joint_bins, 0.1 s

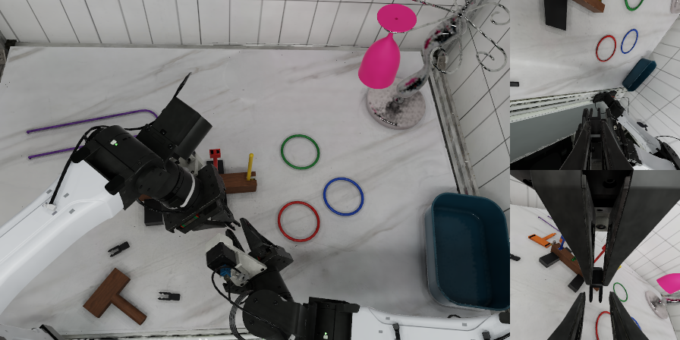R joints 79 73 32 18 54 -13, 196 -9 194, 90 38 -22, 44 -74 50, 31. L joints -40 91 85 -65 31 -65, 211 15 217, -11 -57 -81, 37 -78 50, 12. Camera 0 11 849, 42 -7 -90, -3 -100 6

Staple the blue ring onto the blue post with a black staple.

129 127 128 126 129 129 89 128 128 128 128 128 128 2
